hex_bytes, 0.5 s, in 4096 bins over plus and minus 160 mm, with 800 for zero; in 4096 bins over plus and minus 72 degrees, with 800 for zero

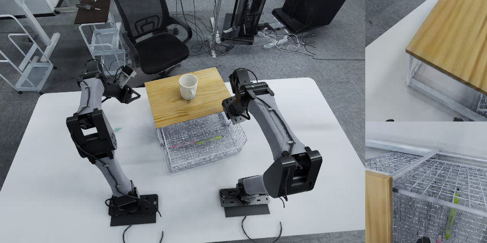R 186 667 433, -6 95 30, 37 30 -88, 0. L -229 674 564, 60 68 42, 68 -16 -72, 50. Camera 854, -1 85 52, 100 1 0

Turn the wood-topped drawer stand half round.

80F78E8667F97F8802FFF5FC715AED7E4909894755
